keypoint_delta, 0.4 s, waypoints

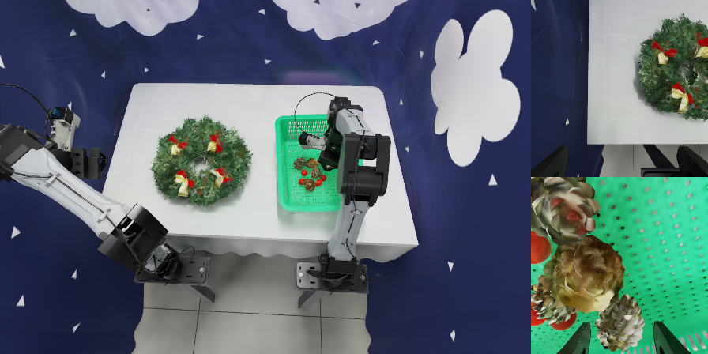R 219 918 531, 0 100 -2, 39 2 92, 54. L -424 647 376, 4 83 55, 100 -1 -5, 92. Camera 953, 0 89 46, 100 -1 0

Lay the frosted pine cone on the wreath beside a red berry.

R500512498498500494501501502 L500500500500500500500500500
